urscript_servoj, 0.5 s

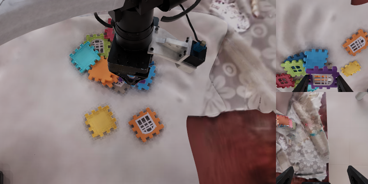R joints -12 76 98 -85 -7 -11, 270 -438 310, 45 2 -89, 1 -100 -2, 95. L joints -62 128 106 -76 3 46, 178 44 61, -10 11 -99, -94 31 13, 50. Camera -118 13 711, 36 4 -93, -11 -99 -9
servoj([-0.2133, 1.3331, 1.7045, -1.4853, -0.1209, -0.1999]) # right
rq_move(0) # right
servoj([-1.0840, 2.2333, 1.8565, -1.3352, 0.0474, 0.8021]) # left
rq_move(120) # left

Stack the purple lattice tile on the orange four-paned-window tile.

servoj([-1.2167, 2.1022, 1.6480, -1.1646, 0.0133, 0.2075]) # left
rq_move(148) # left
